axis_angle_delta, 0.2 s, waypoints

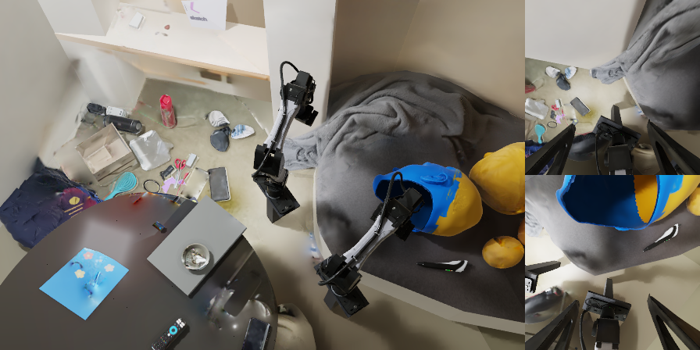R 209 -175 201, 26 9 -96, 36 -93 1, 89. L 185 356 204, 27 13 -95, 46 -89 1, 92. Camera -489 -466 1821, 23 38 -90, 85 -53 0

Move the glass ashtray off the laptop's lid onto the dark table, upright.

right position: -3.9 5.0 -1.1; rotation: -0.10 0.11 0.99 14.5; gripper: 7.8
left position: -4.8 2.6 -1.2; rotation: -0.05 0.10 0.99 19.5
